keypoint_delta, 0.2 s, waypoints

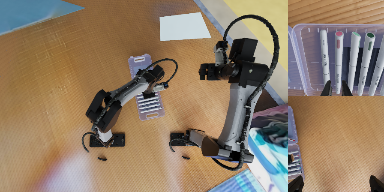R 292 578 296, 0 88 47, 100 -1 1, 93. L 21 825 280, 4 100 7, 22 6 -97, 16. Camera 878, 0 95 30, 100 0 0

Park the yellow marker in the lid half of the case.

R500500500 L500503519500500502504501494
